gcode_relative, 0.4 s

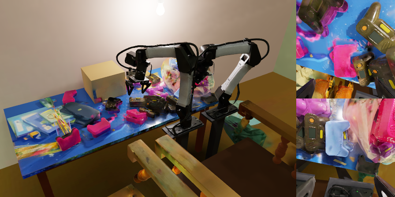R 134 -17 173, 44 -12 -89, 29 -92 27, 92. L 258 306 147, 3 23 -97, 12 -97 -23, 92. Camera -777 828 864, 72 -42 -55, -50 -86 0

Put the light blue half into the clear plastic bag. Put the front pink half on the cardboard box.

T1 G91 G1 X0.5 Y4.1 Z-37.0 A-0.4 B0.0 C0.2 S91.8
T2 G91 G1 X2.3 Y5.6 Z-28.7 A0.6 B1.5 C0.4 S91.8
